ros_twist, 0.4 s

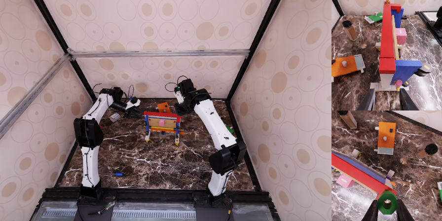R 390 -138 274, 44 20 -87, 41 -91 -1, 25. L 419 107 200, -10 -86 -50, -99 10 3, 37. Camera -121 -72 885, 64 2 -77, 2 -100 -1

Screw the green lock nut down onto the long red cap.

right_twist: {linear: {x: 0.000, y: 0.000, z: 0.000}, angular: {x: 0.00, y: 0.00, z: 0.00}}
right_gripper: {position: 0.000}
left_twist: {linear: {x: -0.004, y: -0.029, z: -0.019}, angular: {x: 0.00, y: 0.02, z: 0.01}}
left_gripper: {position: 0.038}
